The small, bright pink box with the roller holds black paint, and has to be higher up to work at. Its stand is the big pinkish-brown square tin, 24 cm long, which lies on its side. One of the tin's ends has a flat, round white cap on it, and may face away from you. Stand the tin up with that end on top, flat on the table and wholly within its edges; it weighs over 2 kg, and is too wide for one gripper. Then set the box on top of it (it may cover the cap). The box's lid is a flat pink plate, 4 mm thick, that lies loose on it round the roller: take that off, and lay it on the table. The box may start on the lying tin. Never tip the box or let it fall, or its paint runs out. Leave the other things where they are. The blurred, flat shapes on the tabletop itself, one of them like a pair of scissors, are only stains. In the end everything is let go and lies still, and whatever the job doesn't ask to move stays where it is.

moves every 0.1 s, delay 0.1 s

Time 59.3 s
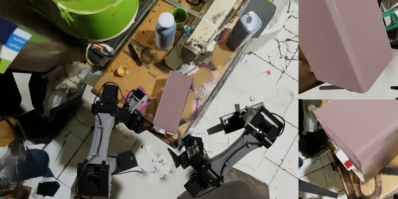C580 R531801260444554562581522554092 L502795278578563495550434444092

R502499502 L504495494496500496500
R502500502 L504495494496500496500
R502500502 L503496494496500497500
R502500502 L502498495496500498500
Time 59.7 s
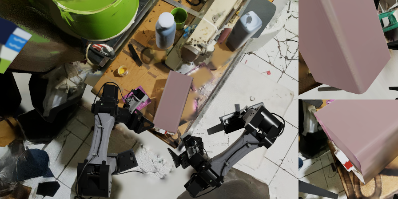C580 R531801260444554563581522554092 L502794278579561495548432444092

R502500502 L501499495496500499500
R502500502 L501500496497500500500
R502500501 L500500496497500500500
L500500496
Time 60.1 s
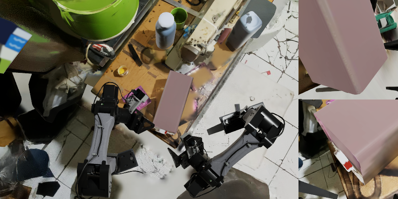C580 R531801260444554563581522554092 L503794278580560494548432445092

L500500496
L500500496
L500500496
R491506504499499500500 L508506501499498500500
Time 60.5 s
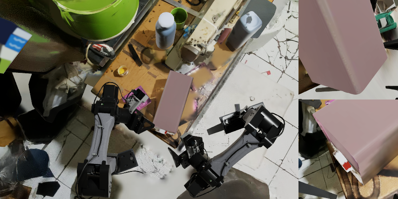C580 R531801261444554563582521554092 L503794278580560494548431445092

R481512508498497502500 L517512506501496500500
R478518514498497501500 L523515506503497500500
R478520521499498500500 L524512508506497500500
R480512514499499501500 L519505510507497500500
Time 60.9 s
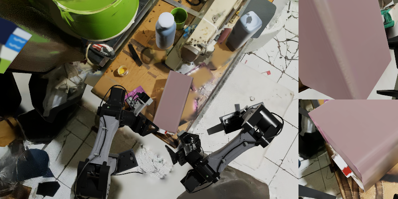C580 R527805265445554564582519554092 L509799274579560490547428449092

R483506507498499502500 L514503510507497500500
R485502502498498502500 L510500510507497500500
R486501501498498502500 L509499510507498500500
R488500502498499502500 L508496508506499499500
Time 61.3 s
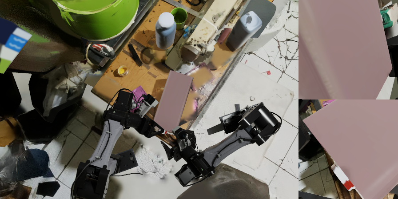C580 R524806267445554564582520554092 L513800273580559489547427450092

R489498502499499503500 L508494507506500498500
R488495501499500505500 L510490504505502495500
R486492501499500508500 L512487500504504492500
R480486501499501512500 L516481496503506488500
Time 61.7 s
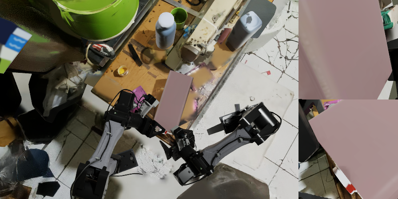C580 R523806268445554564582520554092 L513800273580560490549427452092

R474479502500502516500 L520474491502508483500
R469469502500503520500 L524465486500510478500
R464459502501503525500 L527455481499512473500
R462449501501504528500 L528447476497513471500
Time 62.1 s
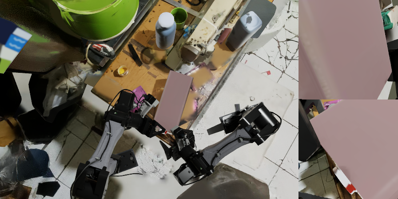C580 R523806268445554563582520554092 L513800273580560490549426453093

R460439500500504531500 L529438471495515468500
R460429498499504532500 L528430467492514468500
R460419496498504533500 L527421464490514468500
R461406490492502535500 L527410460484512470500
